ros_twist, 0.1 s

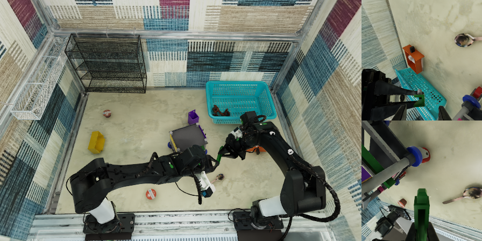R 245 -164 140, 3 61 -79, -43 -71 -56, 12. L 186 -118 159, 32 -75 -58, 8 63 -77, 34. Camera -168 33 982, 57 -3 -82, -2 -100 1

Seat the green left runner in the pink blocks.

right_twist: {linear: {x: 0.000, y: 0.000, z: 0.000}, angular: {x: 0.00, y: 0.00, z: 0.00}}
right_gripper: {position: 0.000}
left_twist: {linear: {x: 0.013, y: -0.022, z: -0.012}, angular: {x: 0.00, y: 0.00, z: 0.00}}
left_gripper: {position: 0.034}
